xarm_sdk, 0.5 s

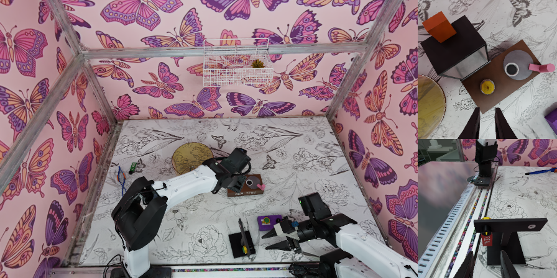R 85 -110 118, -17 93 -32, 99 17 -2, 29. L 313 -23 115, 43 -27 -86, -51 -86 1, 17. Camera -117 66 887, 64 0 -77, -2 -100 -2
right.set_servo_cartesian([85.1, -109.5, 118.2, -176.1, -71.2, 96.1])
right.set_gripper_position(265)
left.set_servo_cartesian([313.3, -22.7, 115.4, 179.1, -30.4, -30.6])
left.set_gripper_position(159)

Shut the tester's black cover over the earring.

right.set_servo_cartesian([88.1, -112.2, 120.1, -175.8, -70.8, 95.5])
right.set_gripper_position(215)
left.set_servo_cartesian([309.4, -20.7, 122.7, 179.3, -31.3, -30.6])
left.set_gripper_position(167)
